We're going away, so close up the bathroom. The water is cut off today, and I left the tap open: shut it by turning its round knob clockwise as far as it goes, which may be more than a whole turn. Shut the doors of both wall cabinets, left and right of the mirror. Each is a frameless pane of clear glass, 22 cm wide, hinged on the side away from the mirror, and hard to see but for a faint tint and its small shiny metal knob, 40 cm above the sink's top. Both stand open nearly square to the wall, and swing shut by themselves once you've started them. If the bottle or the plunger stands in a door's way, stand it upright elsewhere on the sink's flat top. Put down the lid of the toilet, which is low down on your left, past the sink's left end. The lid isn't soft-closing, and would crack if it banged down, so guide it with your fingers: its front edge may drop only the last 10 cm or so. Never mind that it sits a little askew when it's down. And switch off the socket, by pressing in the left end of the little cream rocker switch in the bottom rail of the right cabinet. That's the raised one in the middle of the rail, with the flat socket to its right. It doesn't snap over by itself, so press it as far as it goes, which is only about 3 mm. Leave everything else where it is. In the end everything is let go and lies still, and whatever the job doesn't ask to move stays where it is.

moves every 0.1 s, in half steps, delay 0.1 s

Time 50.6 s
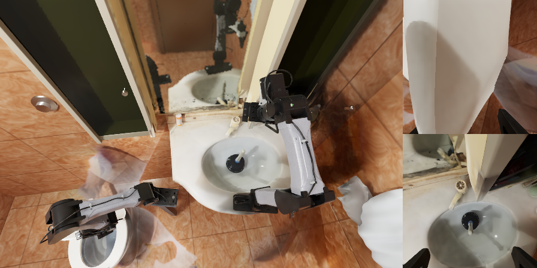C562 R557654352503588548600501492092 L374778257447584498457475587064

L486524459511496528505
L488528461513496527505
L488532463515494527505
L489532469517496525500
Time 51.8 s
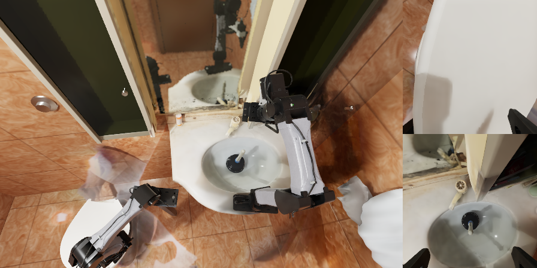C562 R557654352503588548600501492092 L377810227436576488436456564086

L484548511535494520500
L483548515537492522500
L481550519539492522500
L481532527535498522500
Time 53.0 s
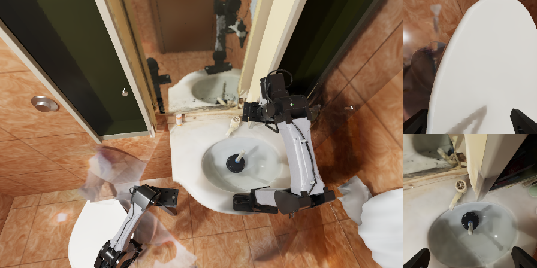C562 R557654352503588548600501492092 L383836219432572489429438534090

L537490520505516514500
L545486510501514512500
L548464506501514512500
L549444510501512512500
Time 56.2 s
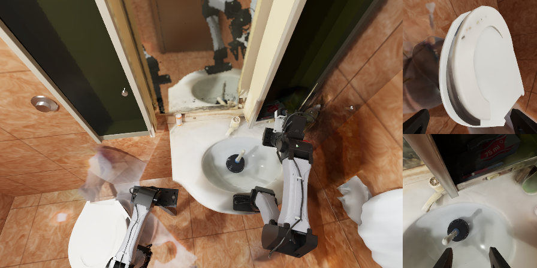C562 R576678344503578563599505490039 L400818220426568497436432536090

R529512571570466493487
R529508569568468491493
R529502567568470489489
R531500565566470489492
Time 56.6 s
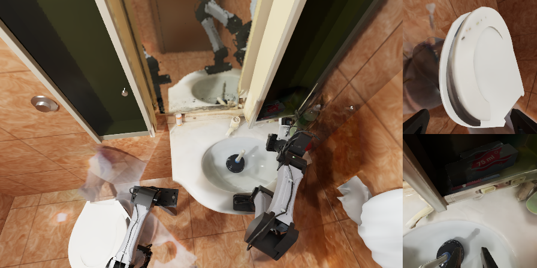C562 R583688349498563577600508496023 L400817219426568496436432536090

R533502561564472489490 L502502502
R535502558563474487494 L502502502
R529498555563476485494 L502502502
R529490555565478483500
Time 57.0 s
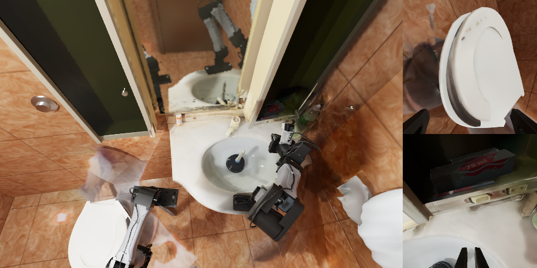C562 R590701356491545589599512504008 L400817219426568496436432536090

R521478559563480481494
R513474559561484483500
R503464556555488483500
R494460552551492484500
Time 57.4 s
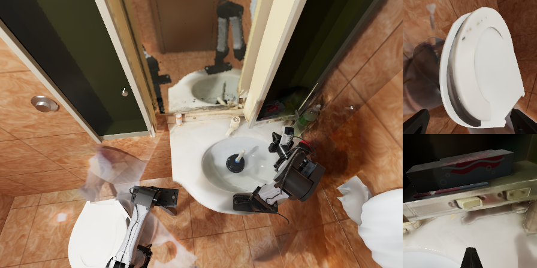C562 R595709364487528595599510511000 L400818219427568496436432536090

R486452543543492484500
R488456533535494488500
R497454522528498489500
R501462516520498491500
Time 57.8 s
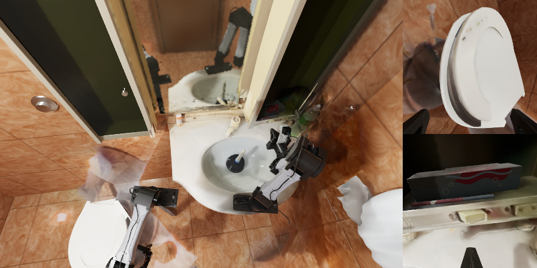C562 R593709369485515598599505515000 L400818219427568496436432536090

R500468510514498493500
R500478508510498498500
R500484506508500498500
R498484506508500498500
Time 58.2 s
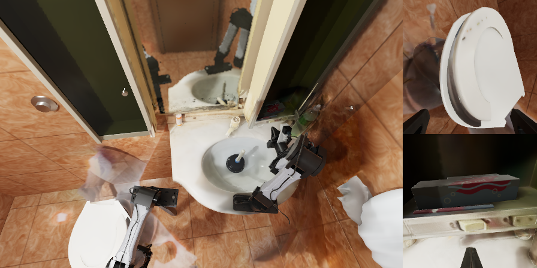C562 R594706370485511598599502515000 L400818219427568496436432536090

R498490506
R498496504
hold
hold
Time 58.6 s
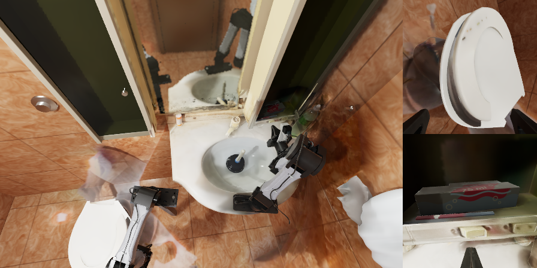C562 R593704371484508598599500516000 L400818219427568496436432536090

hold
hold
hold
R494502510
R489500523
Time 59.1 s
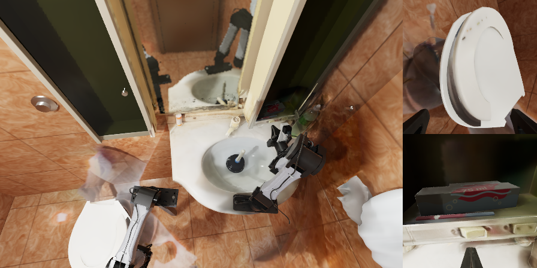C562 R593704371484508598599500516000 L400818219427568496436432536090

R489500525
R497502520
R504506508
R506508504496502502500
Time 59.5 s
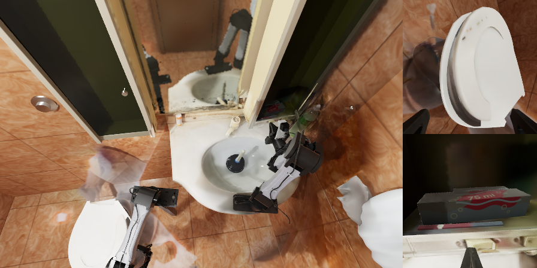C562 R591703374483507598599499517000 L400818219427568496436432536090

R504508500494502504500
R502508500494502504500
R502510500494502504500
R502508500
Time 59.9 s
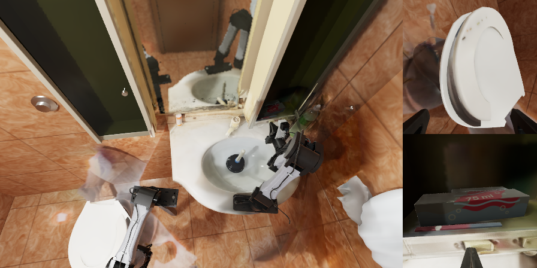C562 R591703375484507598599499516000 L400818219427568496436432536090

R502506500
hold
hold
hold
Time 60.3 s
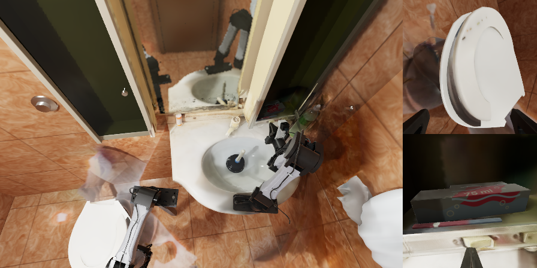C562 R591705375484509598599501516000 L400818219427568496436432536090

R500494500
R500494500
R500492500
R500492500
R500494500
R500494500
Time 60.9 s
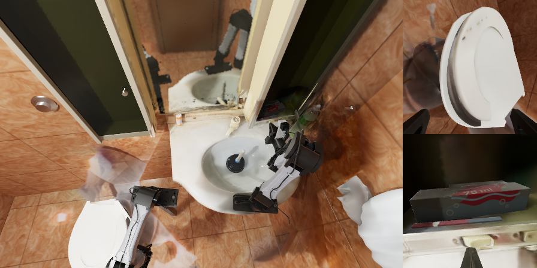C562 R592705375484509598599501516000 L400818219427568496436432536090

R500496500
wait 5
R500498504
hold
hold
hold
R497502514
R497502516
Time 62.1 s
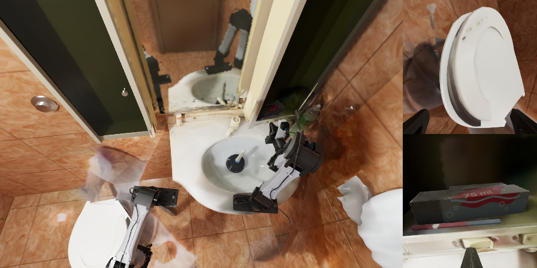C562 R592704375484509598599501516000 L400818219427568496436432536090

R497504516
R501508514
R501510514
R503510516
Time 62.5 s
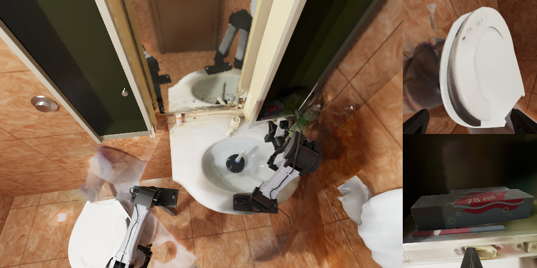C562 R591703376484508598599500516000 L400818219427568496436432536090

R501510518
R501510520
R503510520
R503510520
R503510520
R503510518
R503510518
R503510516
R503510516
R503510514
R503510514
R503510512
R502510510
R502508510
R504510508
R504508508
R506500464
R508490422
R515468383500508500500
R516450369502512498500
R518430375504524500500
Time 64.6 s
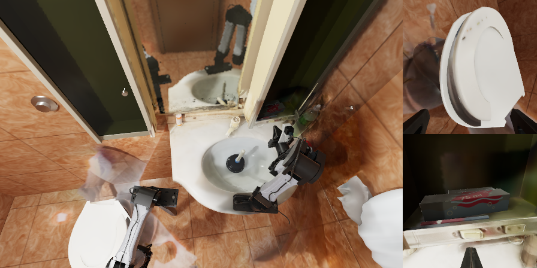C562 R595698365491505599600499509000 L400818219427568496436432536090

R524422381504534504500
R535424384500542510500
R547440386497548524500
R559466397494548538500
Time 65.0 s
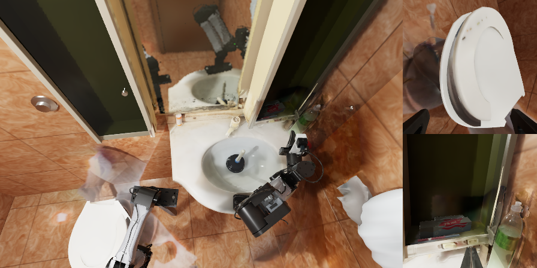C562 R601671344514488598597482484000 L400818219427568496436432536090

R574468408496546544500
R597488437498536544500
R612496459502526536500
R628512492503512526500
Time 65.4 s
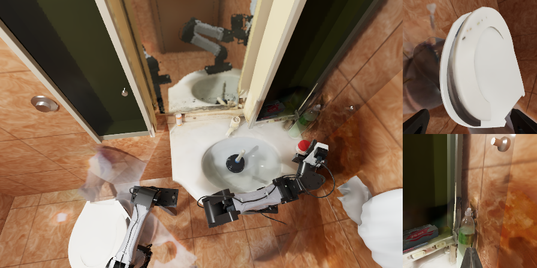C562 R611659329540485590590488458000 L400818219427568496436432536090

R637508510507504512500
R608490537508494496500
R575468557509488482500
R522454577509478476500
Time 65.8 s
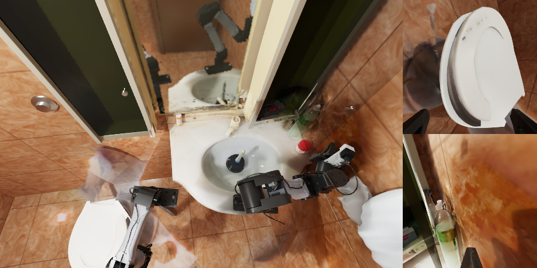C562 R635667332546495589589508455000 L400818219427568496436432536090

R492460586507472480500
R459478566505474488500
R440492545504476494500
R419500526502474498500
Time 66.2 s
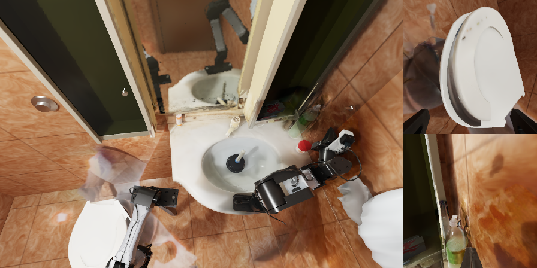C562 R632662345530488595595501469000 L400818219427568496436432536090

R397506517500470500500
R390512511498466502500
R394520511496464504500
R420530496490474510500
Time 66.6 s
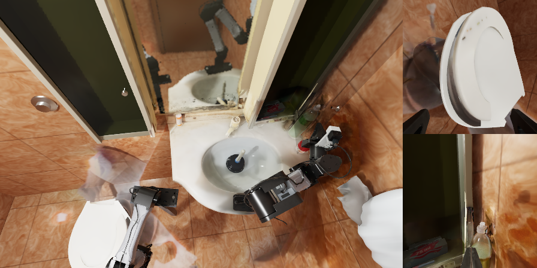C562 R617658348517484597598496482000 L400818219427568496436432536090

R443536477487484515500
R465536446483498515500
R482542423481506517500
R494550418479508519540
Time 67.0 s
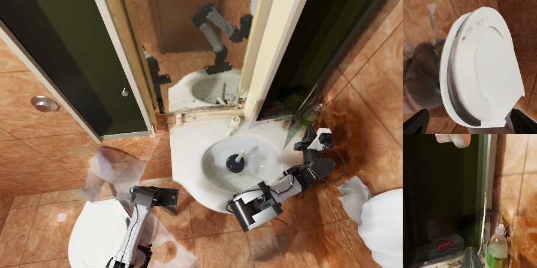C562 R608655342512484598599492487000 L400818219427568496436432536090

R495556428481502523540
R494558452485494525540
R493556470489490525521
R489546486493488524513
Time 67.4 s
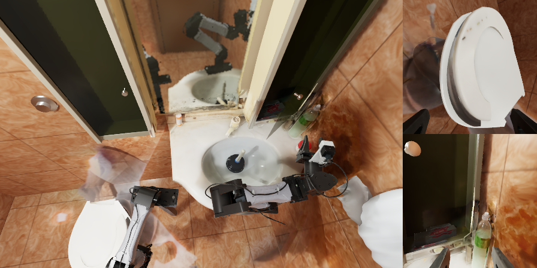C562 R608656330519490598598490480052 L400818219427568496436432536090

R492536494495490520500
R494530498495492516500
R498530498497496514500
R502528498497498514500
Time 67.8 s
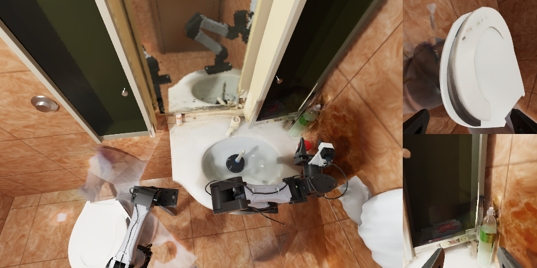C562 R606658330516492598598494484060 L400818219427568496436432536090

R504528498497498514500
R502524498497498512500
R502520498498500508500
R502514500
